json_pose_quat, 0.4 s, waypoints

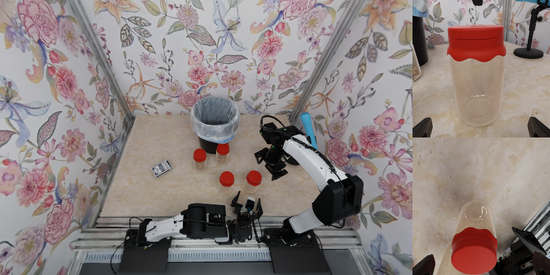R 239 -225 171, -3 2 -100, -89 -45 1, 94. L 159 -154 51, 92 -38 -1, -38 -92 -3, 94. Camera -141 49 872, 63 0 -77, -1 -100 0
{"right": {"position": [0.239, -0.225, 0.171], "rotation": [0.001, -0.853, 0.522, 0.016], "gripper": 0.094}, "left": {"position": [0.159, -0.154, 0.051], "rotation": [0.128, 0.696, -0.149, 0.691], "gripper": 0.094}}

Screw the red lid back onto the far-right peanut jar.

{"right": {"position": [0.240, -0.228, 0.181], "rotation": [-0.003, -0.859, 0.512, 0.003], "gripper": 0.095}, "left": {"position": [0.159, -0.153, 0.058], "rotation": [0.134, 0.696, -0.140, 0.691], "gripper": 0.095}}
